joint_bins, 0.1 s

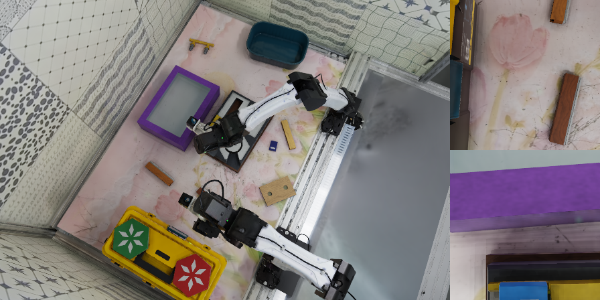R joints 49 134 111 -47 25 49, 403 48 60, 51 -5 -86, -10 -100 0, 26. L joints -5 61 60 -56 -4 -3, 272 297 206, 52 1 -85, 0 -100 0, 66. Camera 158 376 1189, 14 -28 -95, -89 -45 0

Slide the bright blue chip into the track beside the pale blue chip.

129 129 130 125 129 128 0 128 128 128 128 128 128 190
